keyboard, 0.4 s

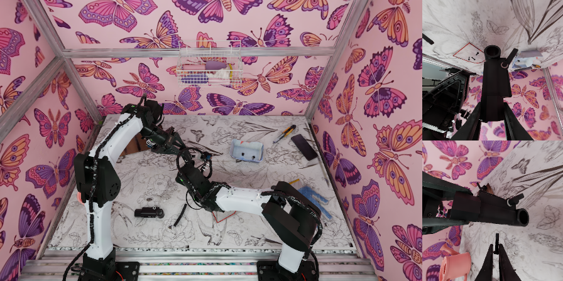R -109 745 449, -41 48 78, 70 71 -6, 7. L -117 695 502, 74 66 -15, 25 -6 97, 30. Camera 884, 0 78 62, 100 1 0

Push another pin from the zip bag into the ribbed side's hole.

R> d5 r2 w8 x7 L> x30
